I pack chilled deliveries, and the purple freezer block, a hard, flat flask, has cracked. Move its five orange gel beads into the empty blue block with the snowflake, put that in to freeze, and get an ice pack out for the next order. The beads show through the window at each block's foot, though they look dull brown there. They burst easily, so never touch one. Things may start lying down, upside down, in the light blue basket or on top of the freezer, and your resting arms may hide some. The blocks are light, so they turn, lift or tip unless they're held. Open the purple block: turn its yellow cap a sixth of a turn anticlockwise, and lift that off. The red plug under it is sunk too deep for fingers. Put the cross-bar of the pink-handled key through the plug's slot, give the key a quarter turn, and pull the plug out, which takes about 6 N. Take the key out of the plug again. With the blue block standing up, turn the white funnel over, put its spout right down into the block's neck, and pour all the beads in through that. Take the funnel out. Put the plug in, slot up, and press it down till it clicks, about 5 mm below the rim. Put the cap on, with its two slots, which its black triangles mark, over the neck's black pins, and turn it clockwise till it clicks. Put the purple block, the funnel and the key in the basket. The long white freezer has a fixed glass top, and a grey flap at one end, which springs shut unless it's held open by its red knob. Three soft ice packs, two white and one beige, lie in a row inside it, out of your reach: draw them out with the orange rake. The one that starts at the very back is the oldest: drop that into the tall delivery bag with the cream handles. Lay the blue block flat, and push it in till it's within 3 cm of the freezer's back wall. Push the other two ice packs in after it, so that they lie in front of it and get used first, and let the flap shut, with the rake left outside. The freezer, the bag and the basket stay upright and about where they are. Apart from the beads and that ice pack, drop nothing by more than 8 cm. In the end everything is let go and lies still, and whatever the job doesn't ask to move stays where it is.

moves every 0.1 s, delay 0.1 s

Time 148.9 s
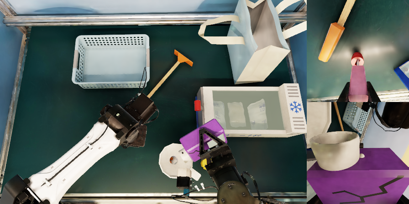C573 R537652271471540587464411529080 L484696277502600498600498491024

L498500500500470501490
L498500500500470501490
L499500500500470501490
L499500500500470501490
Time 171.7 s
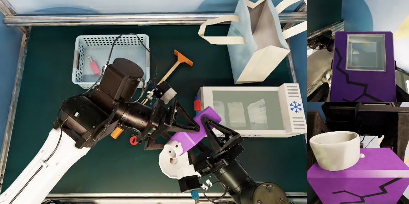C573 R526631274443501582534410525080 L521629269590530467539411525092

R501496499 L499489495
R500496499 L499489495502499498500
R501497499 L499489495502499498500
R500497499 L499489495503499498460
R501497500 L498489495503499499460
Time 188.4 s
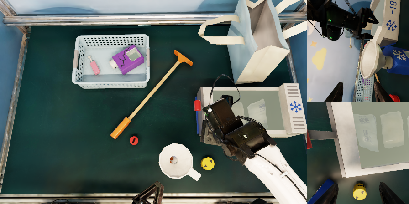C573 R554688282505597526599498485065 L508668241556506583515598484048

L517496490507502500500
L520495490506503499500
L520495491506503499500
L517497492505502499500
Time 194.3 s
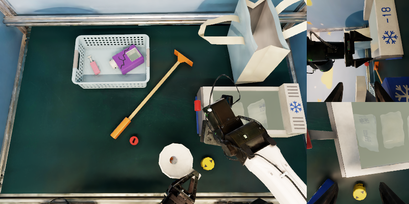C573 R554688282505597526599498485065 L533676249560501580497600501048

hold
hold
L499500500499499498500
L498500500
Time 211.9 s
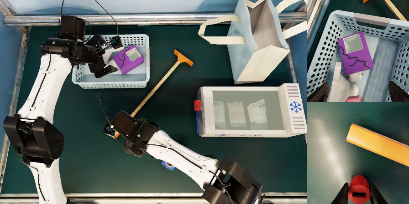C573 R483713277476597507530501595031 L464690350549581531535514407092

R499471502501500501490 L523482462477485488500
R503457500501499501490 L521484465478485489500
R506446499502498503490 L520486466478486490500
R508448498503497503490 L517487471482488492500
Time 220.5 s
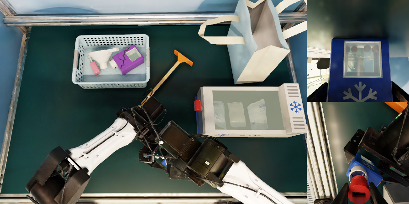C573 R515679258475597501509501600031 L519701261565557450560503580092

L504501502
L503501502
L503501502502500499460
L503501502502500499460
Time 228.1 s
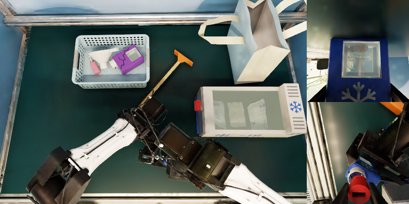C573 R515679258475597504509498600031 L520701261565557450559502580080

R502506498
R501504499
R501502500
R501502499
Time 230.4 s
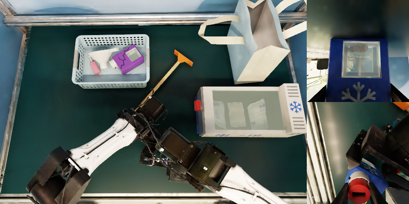C573 R516685257475597505510497599031 L520701261565557450559502580080

R498508501
R498511501
R500500500
R500500500500500500490
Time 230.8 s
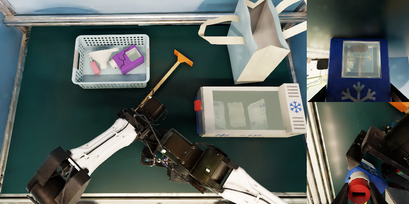C573 R516685257473596506510496599031 L520701261565557450559502580080

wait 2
R500500501
R500500503
R499500504
R499499505
R500500503
R500500502
R499503503
R500505504
R500508504
R499511504
R499511504
R499514503
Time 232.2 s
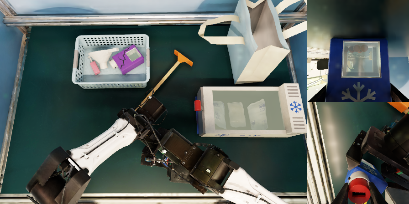C573 R516685257472596507510496599031 L520701261565557450559502580080

R500500500500500500490
hold
hold
hold
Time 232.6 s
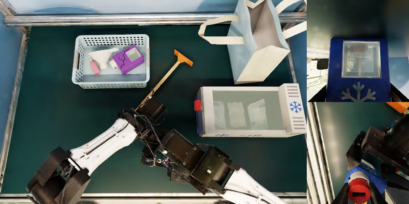C573 R516685257472596507510495599031 L520701261565557450559502580080

R500501501500500500514
R500501501500500500512
R500501501500500500511
hold
hold
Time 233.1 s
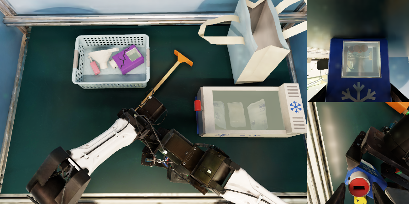C573 R516685257472596507510495599042 L520701261565557450559502580080

hold
R502497500499500499500
R504494499
R504491500
R502488501
R501487502
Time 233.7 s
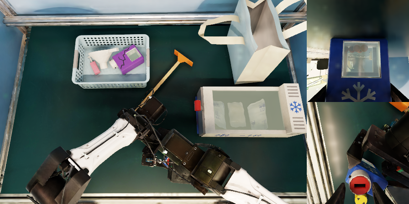C573 R516684257473596507510496599042 L520701261565557450559502580080

R502488502
R502492500500499500468
R502494500500499500468
R501496499500499500483
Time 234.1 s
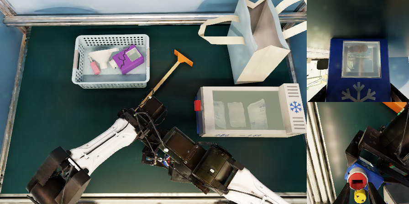C573 R516682257473596507511496599019 L520701261565557450559502580080

R501495500
R500495500
R500495500
R500496500
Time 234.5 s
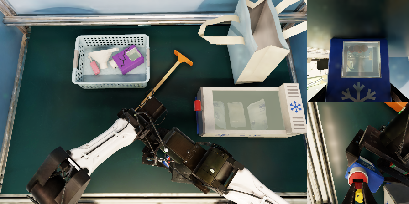C573 R517682257473596507511496599010 L520701261565557450559502580080

R500497500
hold
hold
hold
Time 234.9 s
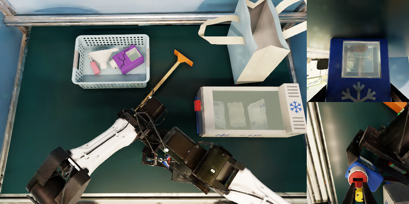C573 R517681257473596507510496599010 L520701261565557450559502580080

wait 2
R499502500
R499505501
R499506501
R499509501
R499512500
R499514499
R499514499
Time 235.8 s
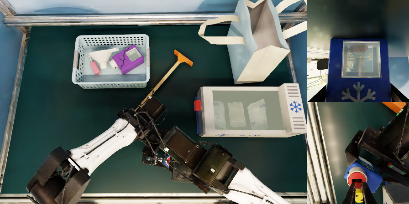C573 R517682258473596507510495599010 L520701261565557450559502580080

R499514500
R499513500
R499514500
R499514500
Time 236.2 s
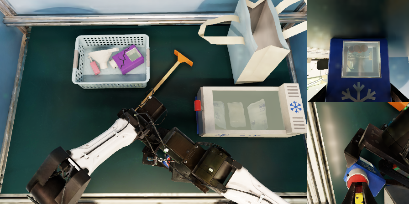C573 R517684257473596507510496599010 L520701261565557450559502580080

R499515500
R499518499
R500520499
R501521499
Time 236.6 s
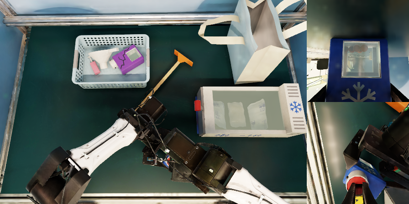C573 R516686258471596508510495599010 L520701261565557450559502580080

R500519499
R500522499
R500525499
R501528499498500497500
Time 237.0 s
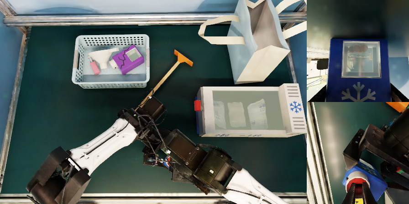C573 R516686258470595509510494599010 L520701261565557450559502580080

R501530499497500497500
R500500500500500500500
hold
hold
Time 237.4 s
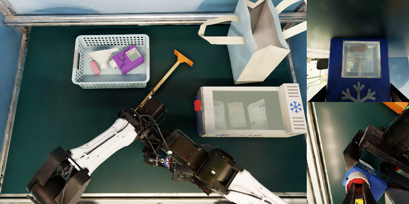C573 R516686258469595509510494599010 L520701261565557450559502581080

hold
hold
R500494500
R501486500
R504477501
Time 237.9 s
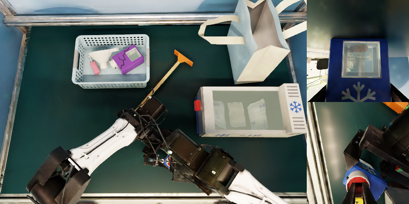C573 R516685258469595509510494599010 L520701261565557450559502581080

R508474500499499498500
R522490496496496496540
R534508493494494494540
R533517489493494493538
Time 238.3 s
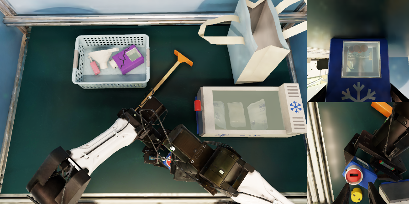C573 R518678259469595509510493599039 L520701261565557450559502581080

R534520486492491495517
R534520487492489498509
R537521488492489501500
R536520488493488503500
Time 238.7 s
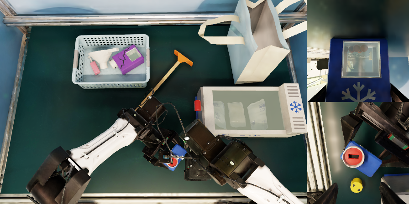C573 R529683259473596503505499600065 L520701261565557450559502581080

R531518487493488505500
R528518487494488506500
R526517487494488507500
R525517486495488508500
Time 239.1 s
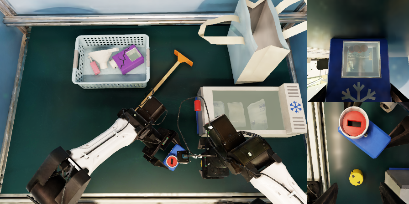C573 R541688259471596497499503600065 L520701261565557450559502581080

R523515487496489509500
R522515486496490510500
R519514486497490511500
R518514485497490511500
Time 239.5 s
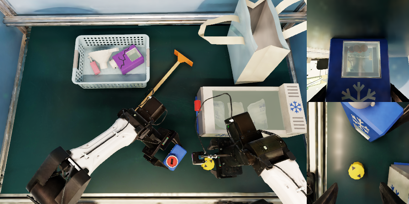C573 R550693258465593493493505600065 L520701261565557450559502581080

R517513485498491511500
R515511486498492511500
R509508486498493509500
R502510488499493508500
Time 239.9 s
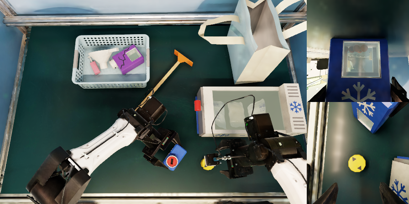C573 R558696258459591494489502599065 L520701261565557450559502581080

R498512489499494507500
R498514492499496507500
R498513496499497506500
R495512495498498505500
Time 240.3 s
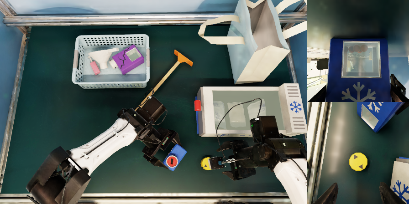C573 R559698258455589494484499599065 L520701261565557450559502581080

R492511492497499504500
R490511490496500504500
R490510489495500504500
R491508490495500503500
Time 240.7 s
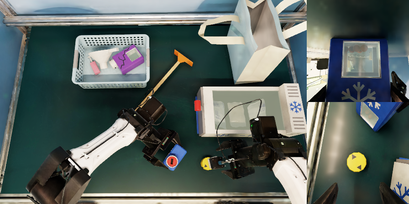C573 R559701258454589494482497598065 L520701261565557450559502581080

R493506490495501503500
R494506490495502503500
R494505489494502503500
R494505489494501503500
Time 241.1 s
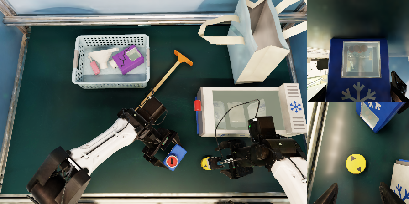C573 R558701258454589495482497598065 L520701261565557450559502581080

R494504489494501503500
R495504490495501503500
R497502493496501502500
R498501496
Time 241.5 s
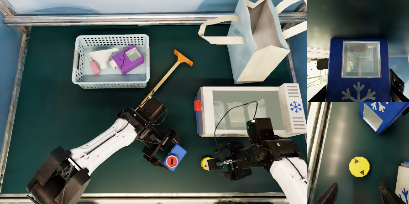C573 R557702256452587492483500599065 L520701261565557450559502581080

hold
hold
hold
hold
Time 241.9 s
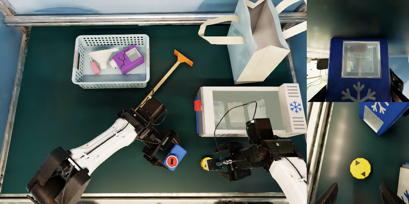C573 R557702256451587491483501599065 L520701261565557450559502581080

R499502501
R497505504501500501500
R495508505
R493510506
R492510507
R493510507503500501500
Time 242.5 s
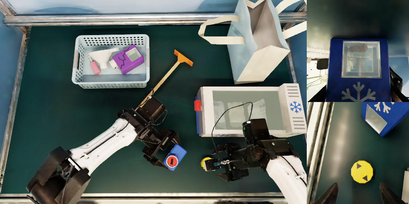C573 R555705255451586489483503598065 L520701261565557450559502581080

R494510508503501501500
R494510508503501501500
R493510507503501501500
R493509507504501501500
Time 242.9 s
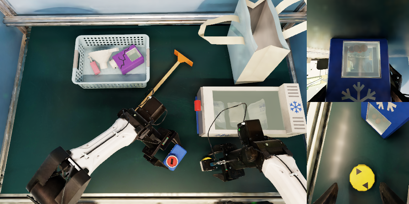C573 R553708255451586488483503598065 L520701261565557450559502581080

R494509507504501501500
R494508508504501501500
R494508508504500500500
R495506508504500500500
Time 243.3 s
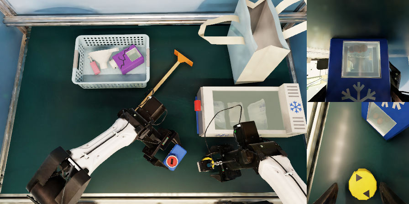C573 R551711255450586489483503598065 L520701261565557450559502580080

R496506507503501500500
R497506506
R497506505
R498503506
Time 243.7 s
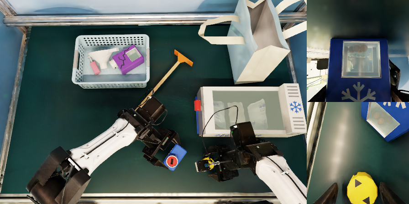C573 R550713255450586489483503598065 L520701261565557450559502580080

R499501507
R499501507503500500500
R500501507
R500500506
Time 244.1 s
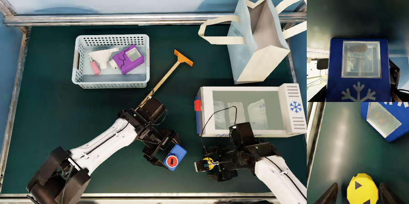C573 R550714255450586489483503599065 L520701261565557450559502580080

R500500506
R500499504
R500499503
R500499502
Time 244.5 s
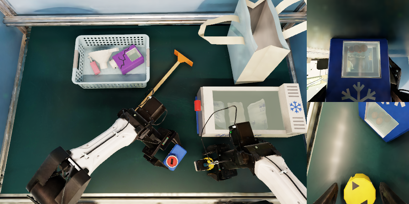C573 R550714256450586490483501599065 L520701261565557450559502580080

hold
hold
R501499501501500500460
R501499501501500500460
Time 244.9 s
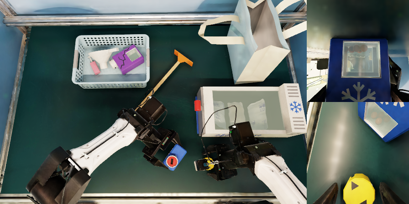C573 R550714256450586491483501599057 L520701261565557450559502580080

R501499501501500500460
R500500501501500500460
R500499501500500500460
R501500501500500500460
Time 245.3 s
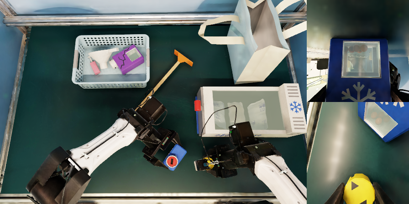C573 R550714256450586491483501599043 L520701261565557450559502580080

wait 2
R500489502501500500490
R499479504
R499467502
R500461498
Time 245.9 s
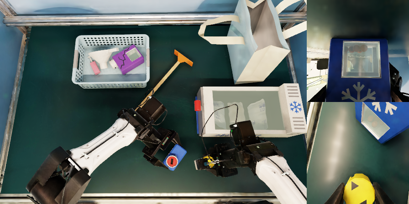C573 R549710258450586493483498599043 L520701261565557450559502580080

R496457488496499499490
R491456480492499499490
R483452473492496499490
R478449469492495499490
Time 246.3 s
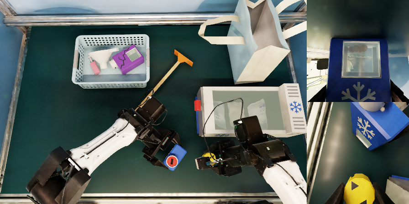C573 R547696258449586495480494598043 L520701261565557450559502580080

R474447473494495500490
R472447479496497502490
R470458490498498503490
R468469498499498504490
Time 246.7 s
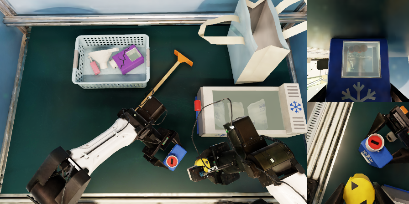C573 R537678253448585492471492595043 L520701261565557450559502580080

R465477505500498504490
R461487510501497504490
R460493512502497505490
R463497514504497505490
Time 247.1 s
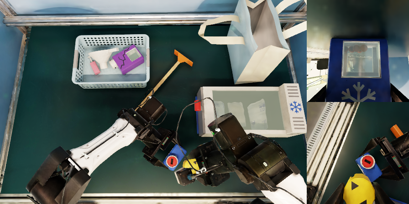C573 R527671253446583489466490593043 L520701261565557450559502580080

R473497514504499505490
R479503512503500504490
R485508509502501503490
R487513507
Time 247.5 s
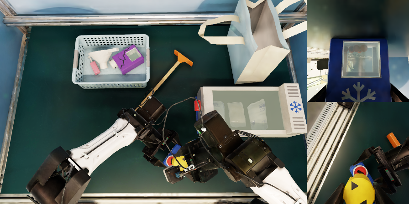C573 R520671255444582490463486592043 L520701261565557450559502580080

R489516505500500500490
R491516504
R492513504
R495514503
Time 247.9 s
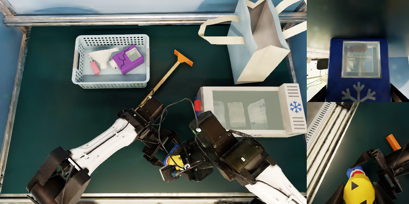C573 R518674256443582490463485592043 L520701261565557450559502580080

R496514503
R497515502
R497512502
R497510502
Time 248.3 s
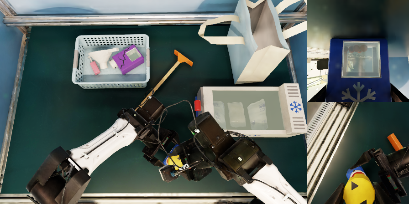C573 R517677256443582490463486592043 L520701261565557450559502580080

R497507503
R497506503
R497505502
R497505502
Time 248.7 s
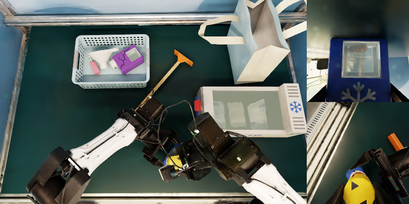C573 R517677256443581490463485592043 L520701261565557450559502580080

R498505502
R499504502
R500503501
hold
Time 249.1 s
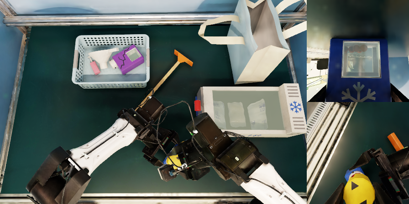C573 R517678256443582490463485592043 L520701261565557450559502580080

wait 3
R499502499499499499490
R499503499
R499504498498499498490
R499504498499499498490
